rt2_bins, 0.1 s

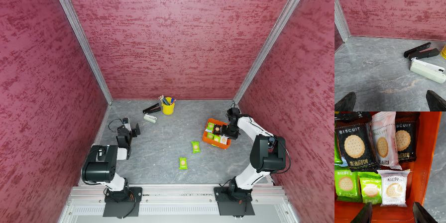R 330 -337 82, 13 -6 -99, -38 -92 1, 52. L 397 315 115, 96 5 -28, 7 -100 5, 92. Camera -131 74 893, 64 -1 -77, -1 -100 1

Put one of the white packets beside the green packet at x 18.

0 128 128 128 128 128 128 108 128 128 128 128 128 128 0
